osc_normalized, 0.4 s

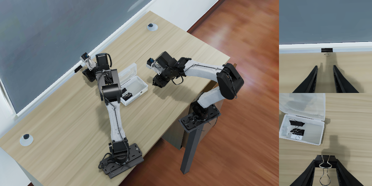R 250 -123 101, 46 20 -86, 39 -92 0, 50. L 530 155 51, 78 30 -56, 34 -94 -3, 40. Camera -615 488 1553, 48 -28 -83, -50 -86 0

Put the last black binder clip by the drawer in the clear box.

[0.025, 0.429, -0.072, 0.025, -0.186, -0.076, 0.85, 0.021, -0.001, -0.033, 0.004, 0.010, -0.014, 0.16]
